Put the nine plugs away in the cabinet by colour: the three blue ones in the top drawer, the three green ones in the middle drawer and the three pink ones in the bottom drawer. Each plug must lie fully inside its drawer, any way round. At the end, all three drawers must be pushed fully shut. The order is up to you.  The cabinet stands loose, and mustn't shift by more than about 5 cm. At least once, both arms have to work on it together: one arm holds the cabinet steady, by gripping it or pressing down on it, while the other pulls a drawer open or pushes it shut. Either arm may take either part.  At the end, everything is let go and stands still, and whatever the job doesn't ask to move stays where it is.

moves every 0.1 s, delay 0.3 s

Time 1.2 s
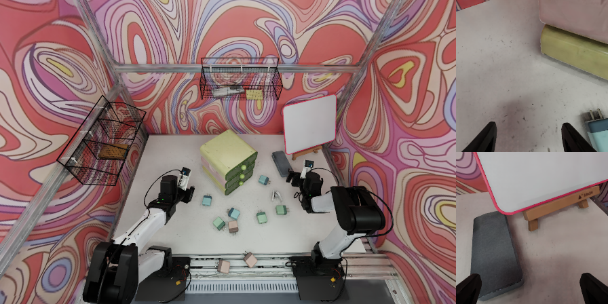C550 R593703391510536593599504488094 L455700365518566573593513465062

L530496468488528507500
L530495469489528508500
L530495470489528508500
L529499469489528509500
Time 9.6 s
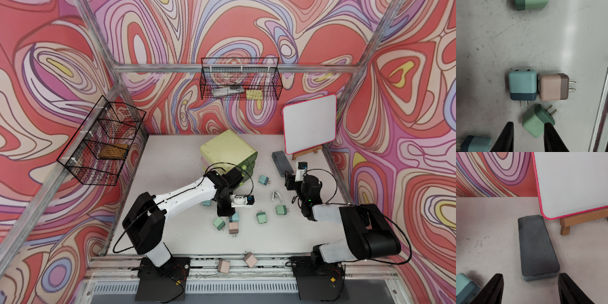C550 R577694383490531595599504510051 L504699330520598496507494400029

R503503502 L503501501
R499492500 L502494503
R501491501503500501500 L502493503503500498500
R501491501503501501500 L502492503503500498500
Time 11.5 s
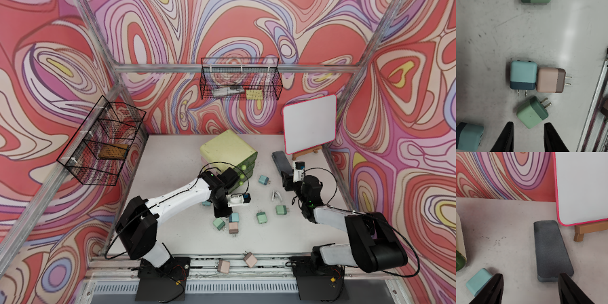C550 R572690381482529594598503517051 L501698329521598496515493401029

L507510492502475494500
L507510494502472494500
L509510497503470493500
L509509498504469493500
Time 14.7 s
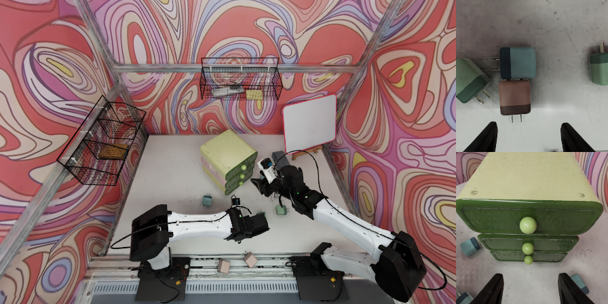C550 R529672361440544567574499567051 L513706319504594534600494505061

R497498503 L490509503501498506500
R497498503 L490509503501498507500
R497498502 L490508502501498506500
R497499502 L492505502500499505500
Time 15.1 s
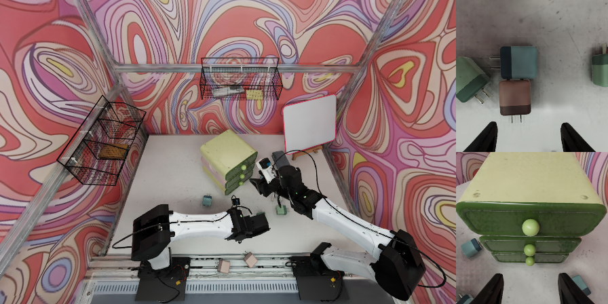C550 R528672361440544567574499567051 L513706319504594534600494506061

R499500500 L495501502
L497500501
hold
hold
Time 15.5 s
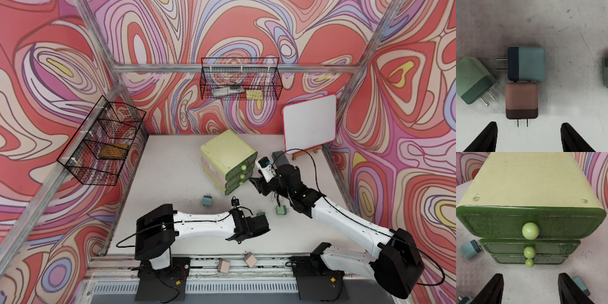C550 R528671362441545567575499567051 L512708319499594534600499508061

hold
hold
R490502510 L500507503499499500500
R483505518499501500500 L499514505
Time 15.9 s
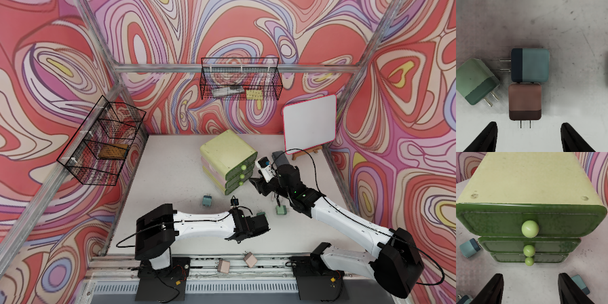C550 R528672362441546567575498566051 L511708319497594535600500508061

R479507522 L499518506498499501500
R485502517 L499515504
R489496515502501503500 L500515501
R489492514503501503500 L501515499
R489493515503501503500 L501516498
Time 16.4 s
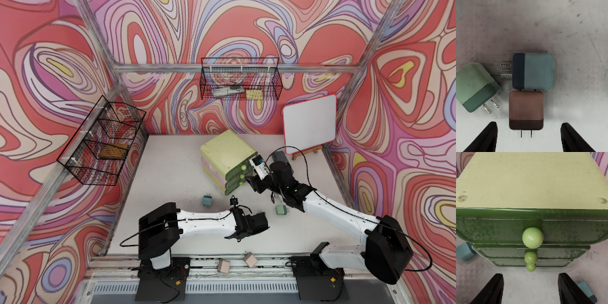C550 R523675366443550565575499567051 L510711321495594534599501510061

R490495513502501502500 L501515498
R492497511 L501513498
R492496510 L501512498
R493497509 L500512498
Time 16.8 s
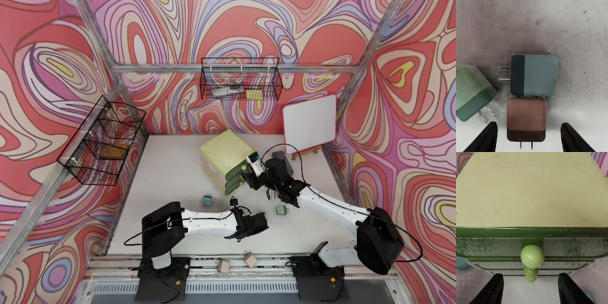C550 R520675370443549566575500566051 L510715322495594534599502510061

R493497509 L500512498
R494497508 L500511498
R495496506 L500509498
R497496503 L500507498
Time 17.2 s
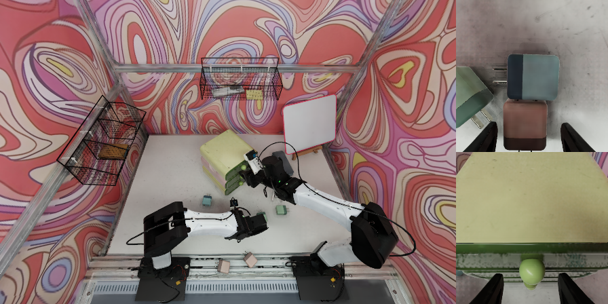C550 R518675373443549566575500566051 L510717322495594534599502510061

R498497502 L500506497
R499497502 L500506497
R499497503 L499506497
R499498502 L499505497
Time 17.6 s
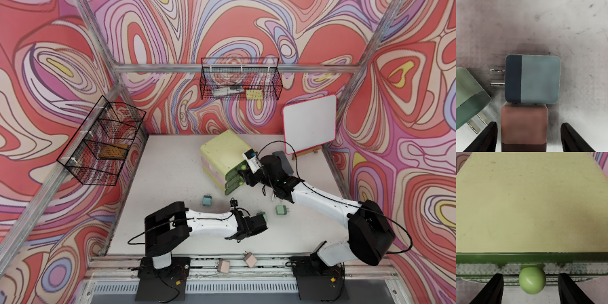C550 R517675374443549566576500566051 L510718322495594534599501510061

L499504497
L500503497
L500502498
hold
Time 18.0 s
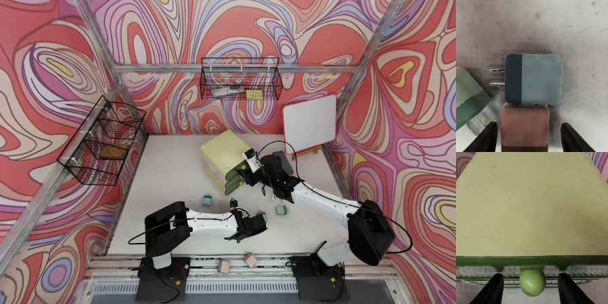C550 R516675374442547567576500566051 L510719322495594534600501510061

hold
hold
hold
R500500501501500500461 L500500500500499500467
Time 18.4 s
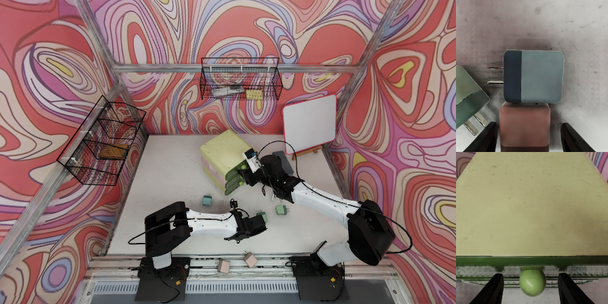C550 R516675374442547567576500566051 L510720322496594533600501509061

R500500500500500500461 L500499500500499500467
R500500500500500500479 L500500500500499500482
R500501499500499500489 L500499500500499500488
R500501499500499500489 L500499500500500500488
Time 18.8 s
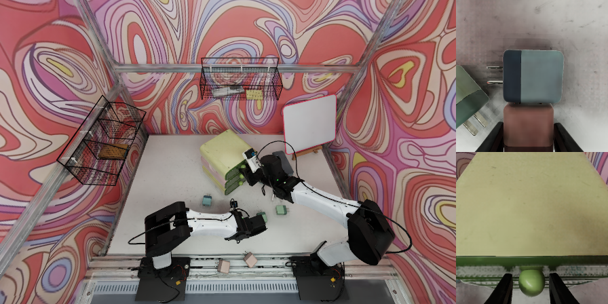C550 R516675374442547567576500565034 L510720321496594533600501509046

R500501499500499500489 L500500500500500500488
L499494493
L498488486
L497486480500505500490
L497485476500511500490
L498486481501518499490
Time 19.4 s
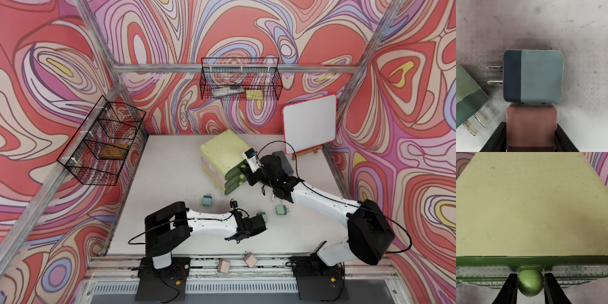C550 R516674375443547567576499565024 L510720321496594533600501509041

L499489486501523499490
L501492489501526499490
L506493490501529497490
R504501494 L509493489501530496490
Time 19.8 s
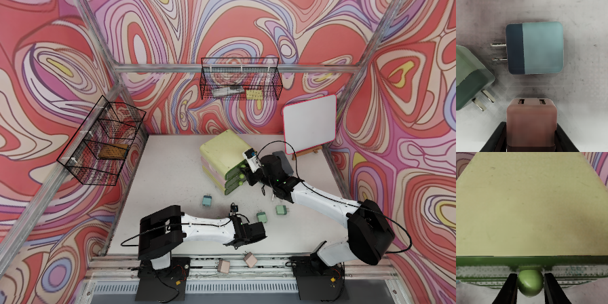C550 R516674375443547567576499565024 L508718315497595533600503500041

R507501490 L511493490501531496490
R517501478 L512493490500529495490
R525502468 L512493491500527495490
R529502463 L512493492500524495490
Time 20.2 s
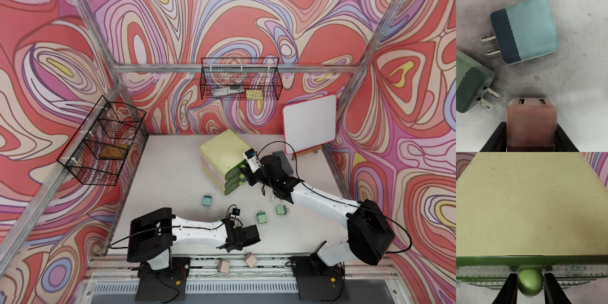C550 R517674374442546568576499565024 L506718312503595531597505476041

R530502462 L512490492501519495490
R530502463497499498490 L512489491501514495490
R528502465497499498490 L512489490501511495490
R520503473497499498490 L511490491501508495490
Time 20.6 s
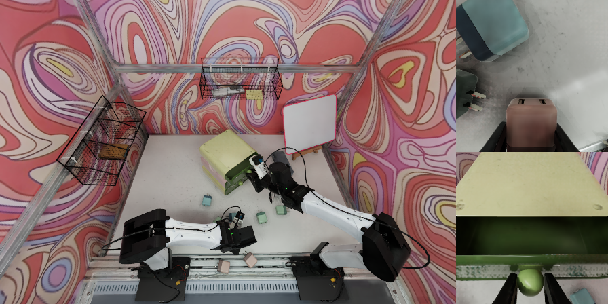C550 R522674368442544568576499565024 L506719310509596528590505456041

R516502477 L510493495501506495490
R514502480 L509495498501504495490
R515503479 L509496500501503495490
R514503481 L509497500501502495490
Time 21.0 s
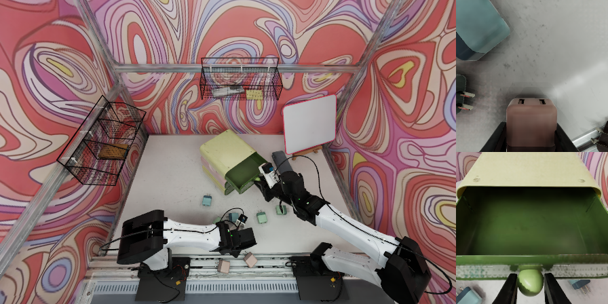C550 R531674357442545568576499565024 L508718307511596527584505446041

R512502484 L509497500501502495490
R509502486 L508498500501502495490
R508502487 L508499499501502496490
R508502487 L508499500501502496490
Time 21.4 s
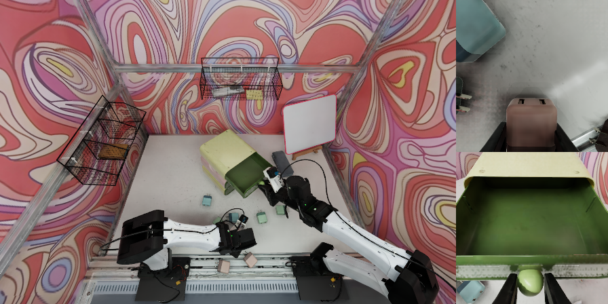C550 R535674353442545568576499565024 L508719307513596527584504445041

R509502487 L508499500501502496490
R508503488 L507500500501502497490
R506503490 L506500500500502497490
R504502493 L506499500500502497490
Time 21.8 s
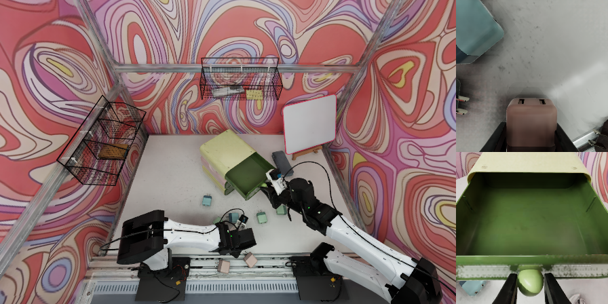C550 R537674350442545568576499565024 L509719307514595527584503445041

R503502494 L506499500500502497490
R502502494 L505499500501502497490
R502502494 L505499500501502498490
R502502495 L504499500
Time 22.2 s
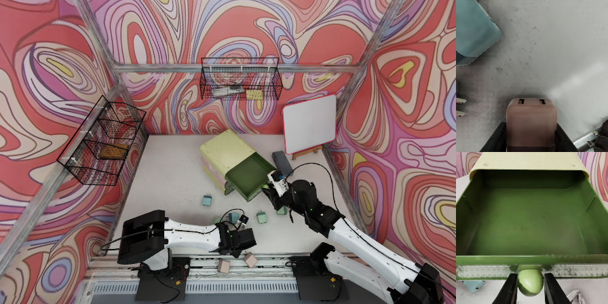C550 R538674349442545568576499565024 L509719307514595527583503445041

R502502495 L503499500
R501502496 L502499500
R500502497 L502499500
R499502498
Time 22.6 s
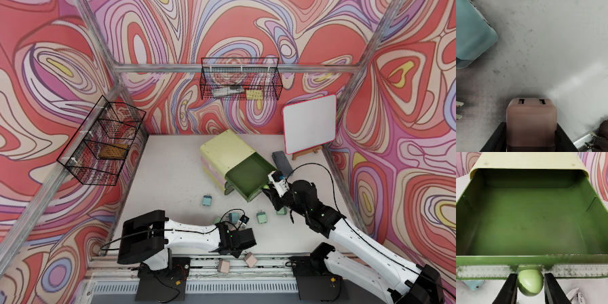C550 R539674348442545568576499565024 L510719307516595527583502444041

R499502499
R500502499
R500502499
R499502499
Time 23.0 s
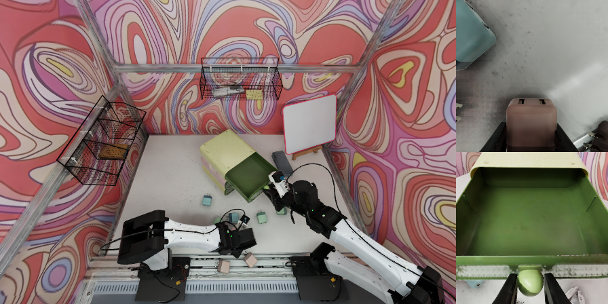C550 R539674348443546568576499565024 L510719307516595527582502443041

R499502499
hold
hold
hold
hold
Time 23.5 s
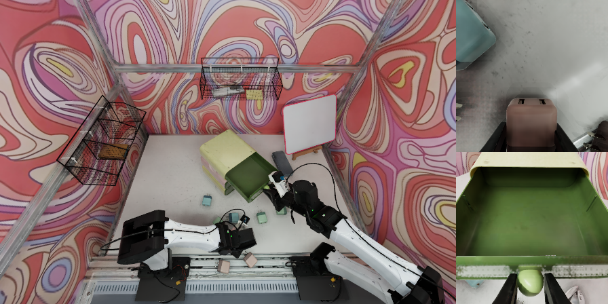C550 R539674348443546568576499565024 L510719307516595527582502443041

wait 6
R500501500500500500527 L500499500500499499514
R500501500500500500527 L500499500500499499509
R501500501501501500519 L500499500500499499506
R502494504504502501500
R502493505504503501500
